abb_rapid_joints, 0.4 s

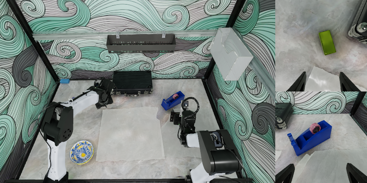R joints 3 90 22 43 8 1, 386 -311 93, 91 -10 -41, -9 -100 4, 93. L joints -23 121 93 -39 -21 -45, 473 164 80, 47 18 -86, 43 -90 4, 59. Camera -131 -61 896, 65 1 -76, 0 -100 -1
T_ROB_R: MoveAbsJ [3.2,90.2,21.8,43.0,7.5,1.2], vmax, fine, tool0;
T_ROB_R: g_MoveTo 93.0;
T_ROB_L: MoveAbsJ [-23.3,121.1,92.8,-39.0,-21.4,-45.2], vmax, fine, tool0;
T_ROB_L: g_MoveTo 58.7;

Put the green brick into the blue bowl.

T_ROB_L: MoveAbsJ [-24.9,131.8,106.4,-44.6,-32.9,-55.1], vmax, fine, tool0;
T_ROB_L: g_MoveTo 59.6;
